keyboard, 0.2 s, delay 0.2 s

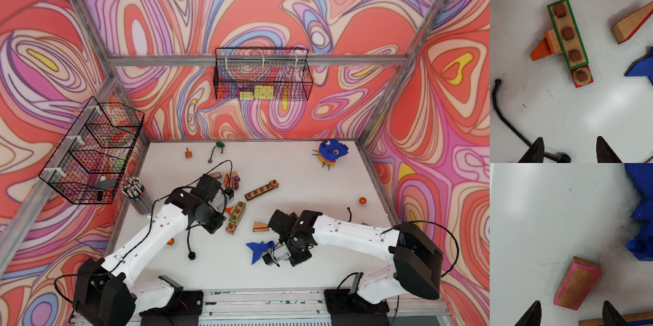R 166 833 258, -1 100 1, -40 -1 92, 52. L -99 747 344, 21 95 24, 74 1 -68, 45. Camera 891, 0 78 63, 100 0 0

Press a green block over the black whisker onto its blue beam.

R> s1 L> r2 w2
